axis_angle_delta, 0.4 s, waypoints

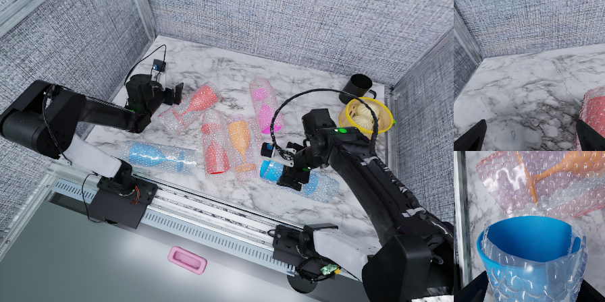R 180 -176 98, -1 32 -95, 100 1 -1, 86. L 387 298 123, 95 6 -30, 2 -99 -14, 93. Camera -91 -80 710, 41 13 -90, 30 -95 0

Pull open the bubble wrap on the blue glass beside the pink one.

right position: -0.2 -1.1 2.5; rotation: -0.76 0.46 -0.46 0.8; gripper: 8.4
left position: 0.0 0.0 0.0
